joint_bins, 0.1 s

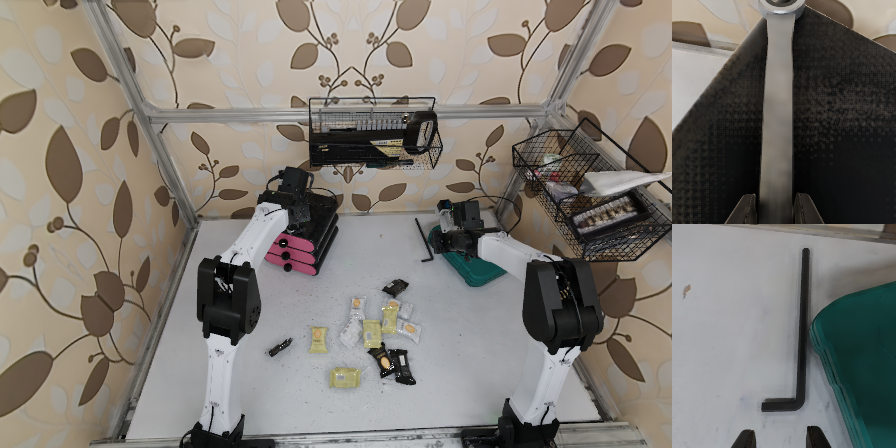R joints 4 110 78 -17 -3 -3, 509 -258 122, 65 10 -75, 14 -99 -1, 24. L joints -17 126 119 -45 -16 -21, 564 185 201, 66 10 -74, 16 -99 1, 19. Camera -127 76 870, 69 -2 -72, -4 -100 0

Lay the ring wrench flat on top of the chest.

128 128 128 128 128 128 66 128 127 124 131 129 129 0
